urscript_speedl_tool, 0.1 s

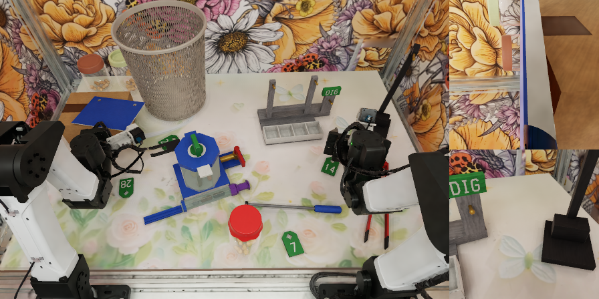R 320 610 497, 30 30 91, 95 -5 -30, 95. L -365 614 553, -26 12 96, 3 99 -11, 4. Camera 721, -3 80 60, 100 3 0

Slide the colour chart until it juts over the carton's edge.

speedl(in_tool([0.000, 0.000, 0.000, 0.00, 0.00, 0.00]), a=5) # right
rq_move(0) # right
speedl(in_tool([-0.133, 0.024, 0.000, -0.09, 0.45, 0.00]), a=5) # left
rq_move(255) # left
